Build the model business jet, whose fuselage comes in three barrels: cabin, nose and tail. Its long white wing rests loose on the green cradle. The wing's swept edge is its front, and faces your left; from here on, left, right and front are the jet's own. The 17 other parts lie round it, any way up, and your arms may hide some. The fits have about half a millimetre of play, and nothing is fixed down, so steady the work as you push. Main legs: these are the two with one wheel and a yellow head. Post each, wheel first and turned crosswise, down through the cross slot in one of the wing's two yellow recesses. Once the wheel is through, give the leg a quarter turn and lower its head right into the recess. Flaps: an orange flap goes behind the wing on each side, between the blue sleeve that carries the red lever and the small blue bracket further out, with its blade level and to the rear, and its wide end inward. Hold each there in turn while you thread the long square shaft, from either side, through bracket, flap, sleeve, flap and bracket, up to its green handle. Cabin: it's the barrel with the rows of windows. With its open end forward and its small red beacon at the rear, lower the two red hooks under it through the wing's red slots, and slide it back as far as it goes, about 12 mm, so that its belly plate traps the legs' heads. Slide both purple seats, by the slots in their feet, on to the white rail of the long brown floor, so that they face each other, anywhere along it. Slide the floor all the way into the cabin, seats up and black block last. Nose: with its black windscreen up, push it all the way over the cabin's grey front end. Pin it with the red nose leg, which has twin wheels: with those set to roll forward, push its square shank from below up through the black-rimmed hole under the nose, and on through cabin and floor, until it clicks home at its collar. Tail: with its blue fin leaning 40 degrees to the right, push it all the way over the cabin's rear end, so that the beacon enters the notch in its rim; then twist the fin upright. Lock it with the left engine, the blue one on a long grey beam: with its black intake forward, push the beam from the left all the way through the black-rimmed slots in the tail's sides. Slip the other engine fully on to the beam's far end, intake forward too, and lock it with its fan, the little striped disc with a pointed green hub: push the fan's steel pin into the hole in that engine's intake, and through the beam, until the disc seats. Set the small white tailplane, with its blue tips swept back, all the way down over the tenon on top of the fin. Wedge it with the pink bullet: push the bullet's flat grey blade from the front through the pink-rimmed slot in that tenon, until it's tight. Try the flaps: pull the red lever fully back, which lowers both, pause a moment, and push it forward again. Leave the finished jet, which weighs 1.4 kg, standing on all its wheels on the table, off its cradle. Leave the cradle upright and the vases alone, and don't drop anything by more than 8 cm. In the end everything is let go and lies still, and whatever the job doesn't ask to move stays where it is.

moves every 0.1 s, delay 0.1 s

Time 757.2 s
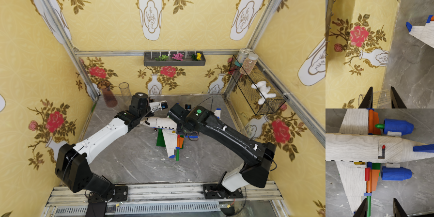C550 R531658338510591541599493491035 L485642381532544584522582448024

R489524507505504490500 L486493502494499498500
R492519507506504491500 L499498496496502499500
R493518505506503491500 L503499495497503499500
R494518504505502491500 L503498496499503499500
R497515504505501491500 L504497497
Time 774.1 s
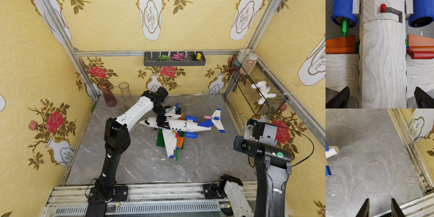C550 R597653319517583554595500469030 L513675364549587494486501401088

L507512498
L507513497
L506514497
L505514496
L504511497
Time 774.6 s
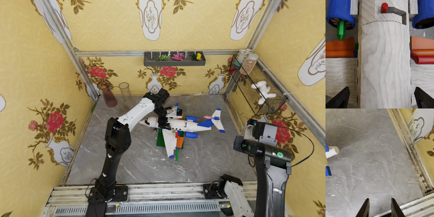C550 R597652320517582554595500469030 L515677363550587494486501401088

L503508498
L502507498
L501506497
L501506497
L501506497
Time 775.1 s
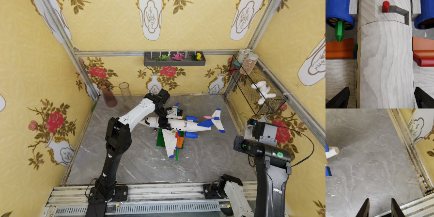C550 R597652320517582554595500469030 L516678364550586494486501401088

L501505497
L501503498
hold
hold
hold
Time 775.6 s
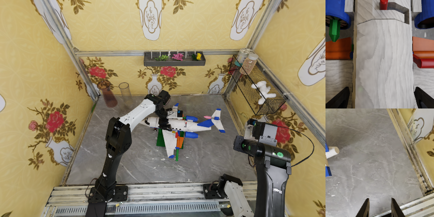C550 R597652320517582554595500469030 L516679363550587493486500401088

hold
L499500499499500500460
L499500499499500500460
L500500499499500500460
L500499500500500500460
L500499500500500500460
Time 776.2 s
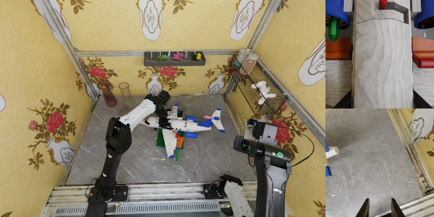C550 R597652320517582554595500469030 L516679363549587493486500401068

L500499500500500500460
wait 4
L500497500
L501495500
L501493500
L501491500
L502490500501500499490
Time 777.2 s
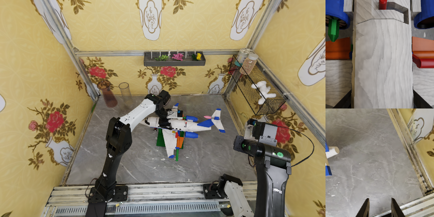C550 R597652320517582554595500469030 L516679363549587492486499401068

L502488500
L502486500501500498490
L503484500
L502484500501500497490
L502484500501500497490
